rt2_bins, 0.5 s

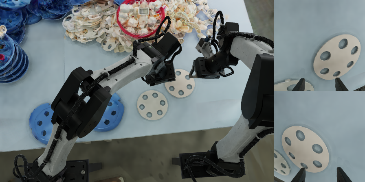R 321 -255 48, -1 36 -93, 4 -93 -36, 46. L 312 -134 49, 0 -35 -94, 6 -94 35, 46. Camera 34 -17 829, 29 -1 -96, -6 -100 -1

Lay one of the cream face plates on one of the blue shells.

0 128 128 128 128 128 128 130 128 128 128 128 128 128 129
